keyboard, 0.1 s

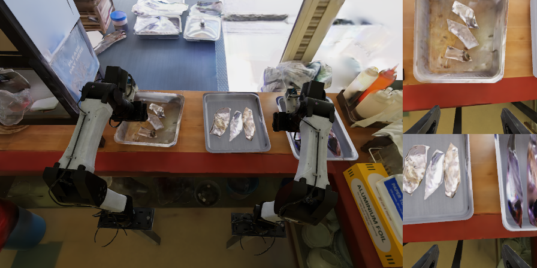R 328 646 461, 3 90 44, 100 -2 -3, 72. L -225 646 490, 14 91 38, 99 -12 -7, 70. Camera 898, 2 84 54, 100 -3 0

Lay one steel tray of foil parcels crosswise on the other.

R> d4 f7 w7 l1 x10 L> d12 f7 w6 l1 x9
